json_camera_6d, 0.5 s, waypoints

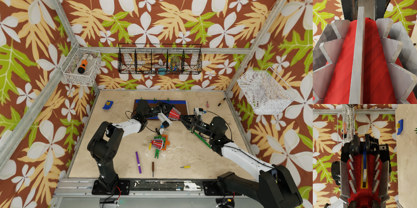R 138 77 738, -86 -39 33, 1 64 77, 16. L 98 19 783, 97 -22 10, 5 60 80, 12. Camera 874, 1 -63 -78
{"right": {"position": [0.138, 0.077, 0.738], "rotation": [0.506, -0.666, 0.548, 0.008, 0.639, 0.769], "gripper": 0.016}, "left": {"position": [0.098, 0.019, 0.783], "rotation": [0.237, 0.773, -0.589, 0.052, 0.595, 0.802], "gripper": 0.012}}

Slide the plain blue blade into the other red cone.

{"right": {"position": [0.140, 0.074, 0.738], "rotation": [0.513, -0.665, 0.543, 0.003, 0.633, 0.774], "gripper": 0.000}, "left": {"position": [0.090, 0.010, 0.789], "rotation": [0.237, 0.773, -0.589, 0.052, 0.595, 0.802], "gripper": 0.011}}
